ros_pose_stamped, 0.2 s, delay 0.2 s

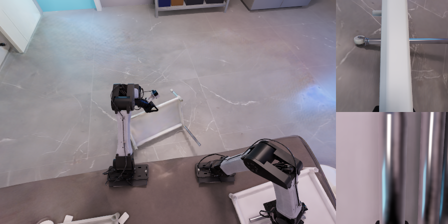R -204 -459 370, 9 -38 -92, -98 -22 -1, 19. L 444 85 303, 5 -71 -70, -87 -38 32, 24. Camera -200 37 1266, 54 -3 -84, -5 -100 0
right_pose: {position: {x: -0.2035, y: -0.4590, z: 0.3697}, orientation: {x: 0.765, y: -0.612, z: 0.159, w: 0.122}}
right_gripper: {position: 0.0186}
left_pose: {position: {x: 0.4437, y: 0.0853, z: 0.3026}, orientation: {x: 0.802, y: -0.453, z: 0.216, w: 0.323}}
left_gripper: {position: 0.0238}

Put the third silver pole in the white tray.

right_pose: {position: {x: -0.2022, y: -0.4604, z: 0.3704}, orientation: {x: 0.764, y: -0.611, z: 0.165, w: 0.124}}
right_gripper: {position: 0.0000}
left_pose: {position: {x: 0.4398, y: 0.0873, z: 0.2942}, orientation: {x: 0.811, y: -0.451, z: 0.203, w: 0.312}}
left_gripper: {position: 0.0000}
